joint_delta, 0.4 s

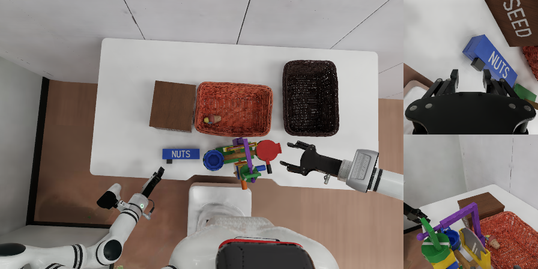R joints 11 44 55 109 147 -39 101, 281 -144 269, 24 78 -57, 92 -38 -13, 55. L joints -10 -53 11 -122 58 48 -10, 188 282 90, 56 -22 -80, 55 -62 55, 34. Camera 275 115 955, 8 1 -100, 5 -100 -1

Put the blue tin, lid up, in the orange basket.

R500500500500500500500501 L417595449504435300304501
